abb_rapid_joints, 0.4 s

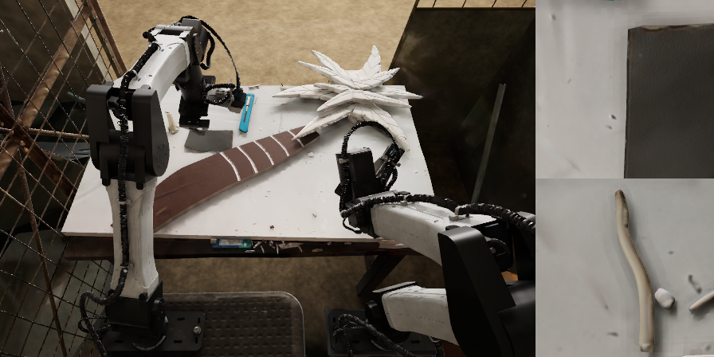R joints 15 73 23 0 29 44, 298 -225 47, 66 -32 -68, -57 -81 -17, 32. L joints -7 131 119 -68 0 86, 486 160 76, 18 -3 -98, -98 6 -18, 93. Camera -117 -8 705, 55 1 -84, 0 -100 -1
T_ROB_R: MoveAbsJ [14.9,73.1,22.7,0.1,28.6,43.7], vmax, fine, tool0;
T_ROB_R: g_MoveTo 31.8;
T_ROB_L: MoveAbsJ [-6.9,131.0,119.4,-67.7,0.4,86.3], vmax, fine, tool0;
T_ROB_L: g_MoveTo 92.9;

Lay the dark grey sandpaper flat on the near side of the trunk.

T_ROB_R: g_MoveTo 32.0;
T_ROB_L: MoveAbsJ [-6.9,132.7,120.9,-73.0,-0.3,87.1], vmax, fine, tool0;
T_ROB_L: g_MoveTo 94.0;
